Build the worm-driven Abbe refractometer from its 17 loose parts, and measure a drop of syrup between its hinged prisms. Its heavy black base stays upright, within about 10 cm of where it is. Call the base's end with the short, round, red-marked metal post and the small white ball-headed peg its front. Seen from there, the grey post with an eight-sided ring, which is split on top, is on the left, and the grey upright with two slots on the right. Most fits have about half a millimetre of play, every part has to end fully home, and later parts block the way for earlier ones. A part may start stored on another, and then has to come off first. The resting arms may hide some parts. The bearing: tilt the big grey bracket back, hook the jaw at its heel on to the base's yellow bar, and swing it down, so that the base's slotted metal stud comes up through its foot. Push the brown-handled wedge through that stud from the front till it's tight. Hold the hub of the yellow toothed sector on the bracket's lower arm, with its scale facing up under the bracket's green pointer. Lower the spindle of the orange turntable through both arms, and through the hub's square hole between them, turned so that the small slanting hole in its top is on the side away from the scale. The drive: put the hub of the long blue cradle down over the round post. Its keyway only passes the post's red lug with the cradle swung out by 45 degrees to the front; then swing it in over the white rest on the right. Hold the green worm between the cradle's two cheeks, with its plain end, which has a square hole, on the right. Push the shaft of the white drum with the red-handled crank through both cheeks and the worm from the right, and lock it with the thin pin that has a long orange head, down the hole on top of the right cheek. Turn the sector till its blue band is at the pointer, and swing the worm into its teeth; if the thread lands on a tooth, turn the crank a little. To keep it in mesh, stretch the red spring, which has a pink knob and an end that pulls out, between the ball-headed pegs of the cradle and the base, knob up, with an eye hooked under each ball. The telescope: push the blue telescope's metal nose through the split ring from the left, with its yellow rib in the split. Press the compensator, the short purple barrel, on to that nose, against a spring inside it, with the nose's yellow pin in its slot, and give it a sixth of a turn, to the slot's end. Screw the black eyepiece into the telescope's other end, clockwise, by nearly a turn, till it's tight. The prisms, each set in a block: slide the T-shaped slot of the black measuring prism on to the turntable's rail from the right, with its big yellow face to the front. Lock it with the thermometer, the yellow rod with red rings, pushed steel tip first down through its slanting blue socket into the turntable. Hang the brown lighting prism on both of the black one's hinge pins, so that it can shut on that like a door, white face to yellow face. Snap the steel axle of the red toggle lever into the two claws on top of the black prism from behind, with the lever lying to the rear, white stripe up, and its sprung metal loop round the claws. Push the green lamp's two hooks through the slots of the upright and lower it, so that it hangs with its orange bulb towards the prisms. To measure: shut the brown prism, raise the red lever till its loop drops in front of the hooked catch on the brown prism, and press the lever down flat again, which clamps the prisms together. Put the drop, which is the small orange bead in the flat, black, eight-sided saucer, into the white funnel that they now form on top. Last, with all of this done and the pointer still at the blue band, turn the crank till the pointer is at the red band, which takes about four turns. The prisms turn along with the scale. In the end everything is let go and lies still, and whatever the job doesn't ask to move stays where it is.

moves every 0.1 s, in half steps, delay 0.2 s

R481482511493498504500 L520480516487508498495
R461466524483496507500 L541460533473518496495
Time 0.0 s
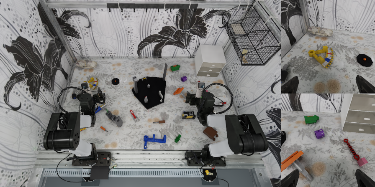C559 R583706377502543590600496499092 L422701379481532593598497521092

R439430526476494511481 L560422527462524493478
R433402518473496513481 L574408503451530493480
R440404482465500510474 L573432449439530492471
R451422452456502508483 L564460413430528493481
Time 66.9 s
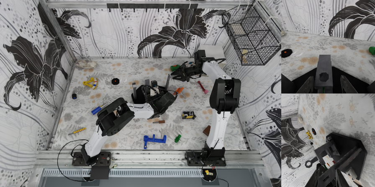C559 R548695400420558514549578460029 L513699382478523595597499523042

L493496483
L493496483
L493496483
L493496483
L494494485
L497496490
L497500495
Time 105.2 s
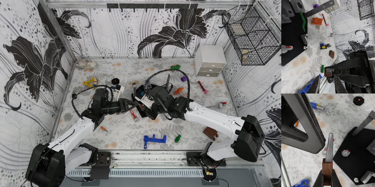C559 R502686338442576529550506586013 L493680341590534528540411480022

L513502507
L517504507
L515502508
L514500508
L515502510
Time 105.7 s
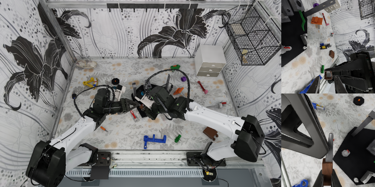C559 R502686338442576529550506586013 L495681342590534527540411480022

L514502508
L508500507
L503496505
L500496504
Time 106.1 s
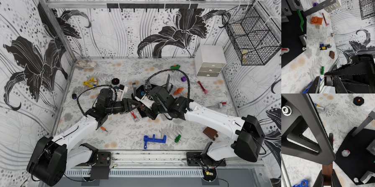C559 R502686338442576529550506586013 L497682342590534527540411480022

L500498504
hold
hold
hold
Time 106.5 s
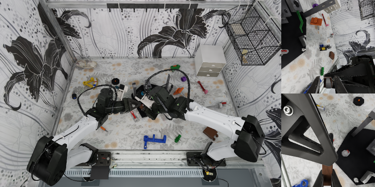C559 R502686338442576529550506586013 L497682343590534528540411480022

L498500501502498499478
L498500501502498499478
L498500501500498500493
L497502499498498501495
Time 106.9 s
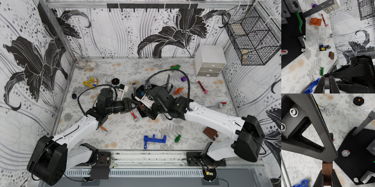C559 R502686338442576529550505586013 L498681343590533528540411479005

L497502499498498501495
L497502499498498501495
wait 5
R499500498498500501514
R499500498498500501512
R500500500500502500510
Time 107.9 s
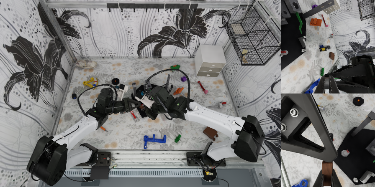C559 R502686338442576529550505586014 L498681343590534529540411479005

hold
hold
hold
hold
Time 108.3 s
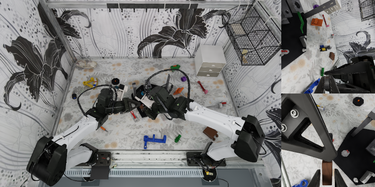C559 R502686338442576529551506586025 L497682343589534529540411480005

hold
R512486493
R524472489
R536460483
R543456479
R533478482495498496500
R525502487493498492500
